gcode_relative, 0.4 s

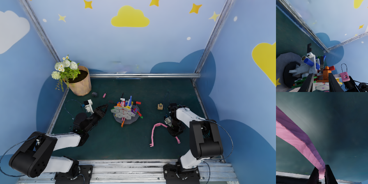R 205 -305 43, -17 -14 -98, 44 -90 5, 8. L 341 145 183, 84 -53 -6, -19 -40 90, 27. Camera -122 -54 889, 63 0 -77, 0 -100 0

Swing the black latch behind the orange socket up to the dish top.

T1 G91 G1 X0.0 Y0.0 Z0.0 A0.0 B0.0 C0.0 S0.0
T2 G91 G1 X10.0 Y-9.3 Z0.2 A0.6 B-0.7 C0.0 S27.0
